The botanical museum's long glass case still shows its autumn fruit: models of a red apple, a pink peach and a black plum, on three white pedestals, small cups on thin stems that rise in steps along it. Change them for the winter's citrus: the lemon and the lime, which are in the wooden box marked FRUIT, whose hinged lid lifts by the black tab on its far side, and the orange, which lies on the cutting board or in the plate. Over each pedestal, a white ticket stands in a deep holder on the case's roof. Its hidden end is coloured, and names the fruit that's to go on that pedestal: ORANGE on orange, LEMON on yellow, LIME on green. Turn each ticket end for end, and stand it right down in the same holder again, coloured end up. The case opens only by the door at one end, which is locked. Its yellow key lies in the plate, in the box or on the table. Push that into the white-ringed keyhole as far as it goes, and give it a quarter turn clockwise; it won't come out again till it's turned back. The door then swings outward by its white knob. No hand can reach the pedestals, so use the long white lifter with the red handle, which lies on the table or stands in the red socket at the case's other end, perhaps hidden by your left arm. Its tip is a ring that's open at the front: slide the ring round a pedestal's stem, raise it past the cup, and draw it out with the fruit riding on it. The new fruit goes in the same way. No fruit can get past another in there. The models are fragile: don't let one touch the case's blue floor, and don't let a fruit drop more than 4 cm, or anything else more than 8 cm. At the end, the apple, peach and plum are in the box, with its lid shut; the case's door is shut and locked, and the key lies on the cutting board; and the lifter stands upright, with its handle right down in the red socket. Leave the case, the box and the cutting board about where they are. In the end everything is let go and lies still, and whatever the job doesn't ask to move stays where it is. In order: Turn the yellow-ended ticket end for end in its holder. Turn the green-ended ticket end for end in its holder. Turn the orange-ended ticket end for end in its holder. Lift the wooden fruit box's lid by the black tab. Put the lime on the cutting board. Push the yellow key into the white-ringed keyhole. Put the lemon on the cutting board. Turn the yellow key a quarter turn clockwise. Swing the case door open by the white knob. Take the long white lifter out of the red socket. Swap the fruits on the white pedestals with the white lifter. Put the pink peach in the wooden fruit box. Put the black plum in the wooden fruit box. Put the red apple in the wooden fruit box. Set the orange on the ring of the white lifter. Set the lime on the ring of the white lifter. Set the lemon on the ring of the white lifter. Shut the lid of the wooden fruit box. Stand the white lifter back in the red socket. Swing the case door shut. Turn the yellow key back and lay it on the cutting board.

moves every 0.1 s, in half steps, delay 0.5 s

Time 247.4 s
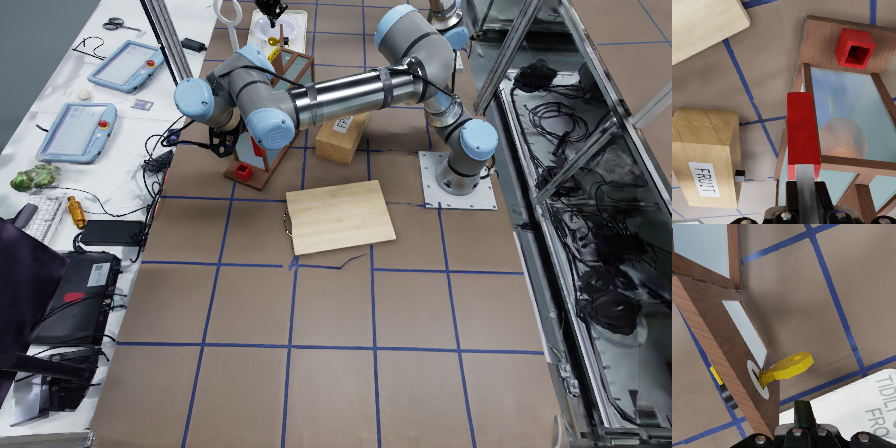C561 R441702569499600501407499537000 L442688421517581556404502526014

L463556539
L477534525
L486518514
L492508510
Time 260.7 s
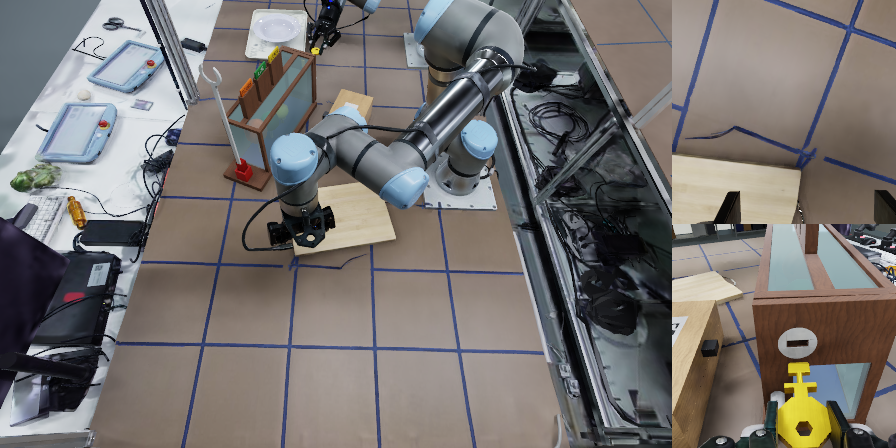C561 R482713549465548419408500540036 L483690336500600500406500466086

R610484293518506494490
R582492276514498496490
R556496264512492496490
R543502259512486496490
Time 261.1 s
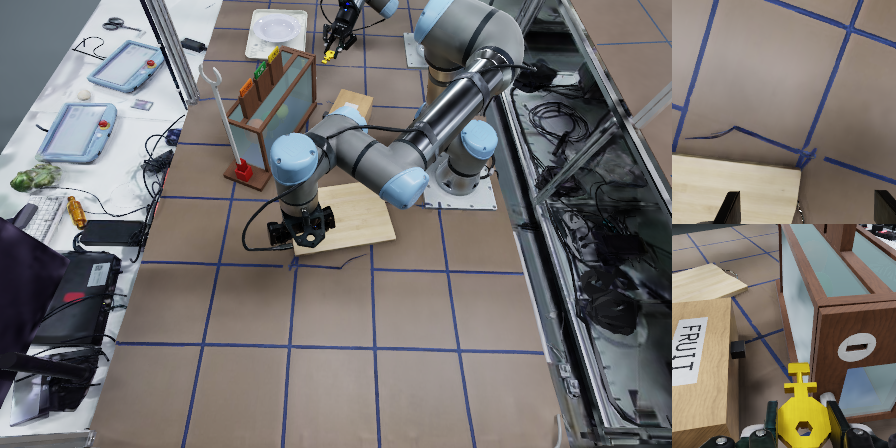C561 R498710539459554426412500548036 L483690336500600500406500466086

R537506255512484494490
R537508255512484494490
R537510255512484494490
R537510255514484494490
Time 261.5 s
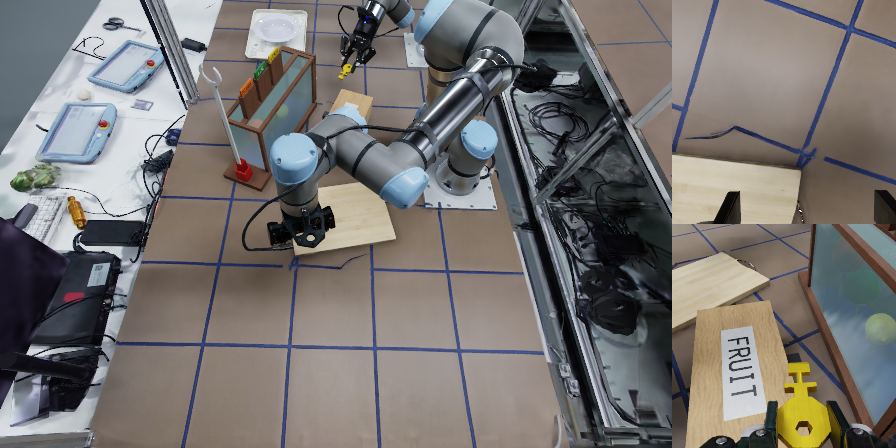C561 R511708519458561432415499552036 L483690336500600500406500466086

R537510255514484494490
R537508255514484494490
R537504253514482494490
R537502253514482494490
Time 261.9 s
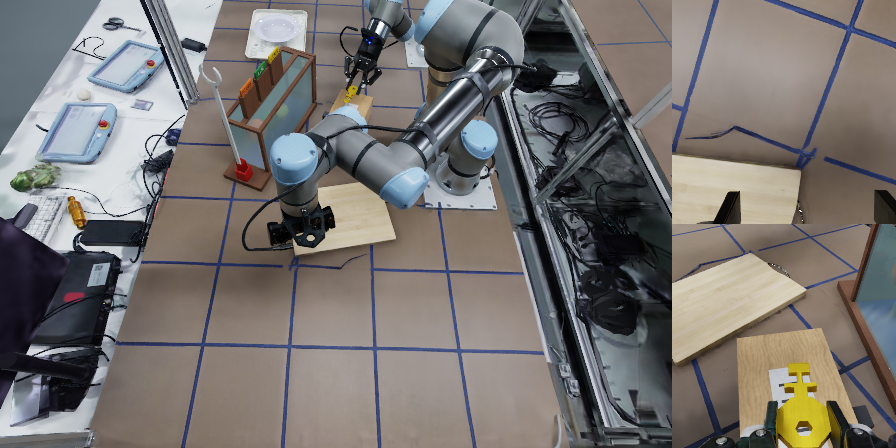C561 R516708487464565433411498546036 L483690336500600500406500466086

R536536269512484494490
R532572285510486494490
R523616329508490496490
R516652368504494498490
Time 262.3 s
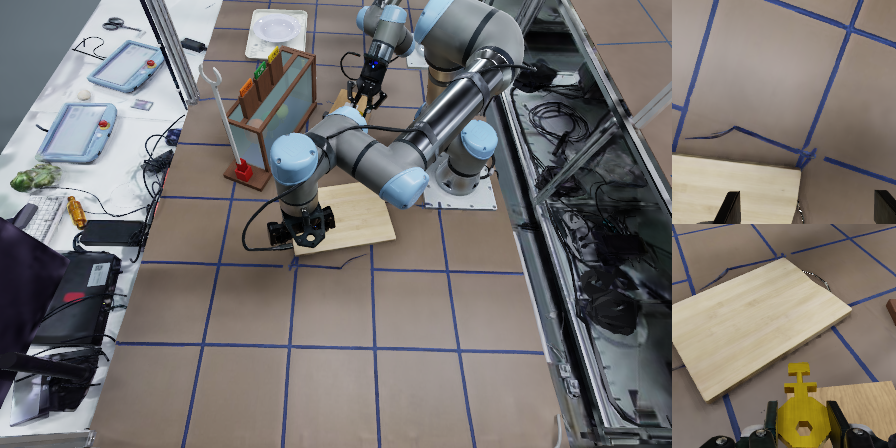C561 R520709458470570435409498540036 L483690336500600500406500466086

R511670402
R506678422
R504660442
R503642456
